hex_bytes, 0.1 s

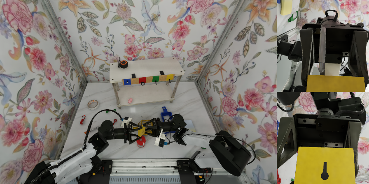R 28 654 269, -99 -6 -11, 3 -97 25, 54. L 1 659 248, 99 9 8, 6 -96 29, 79. Camera 878, -1 77 64, 100 1 0

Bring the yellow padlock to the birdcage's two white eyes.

800800800800800800DA98087F9802800800800231
